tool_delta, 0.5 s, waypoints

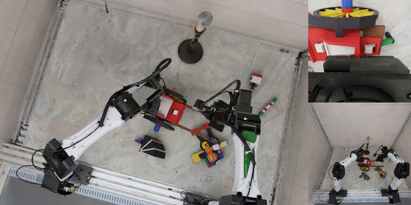R 201 984 88, -45 87 20, -42 0 -91, 10. L -2 987 130, 35 93 13, -88 28 38, 15. Camera 1139, 0 99 13, 100 0 0

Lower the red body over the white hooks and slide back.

R500500500500500500490 L500500500500501501499
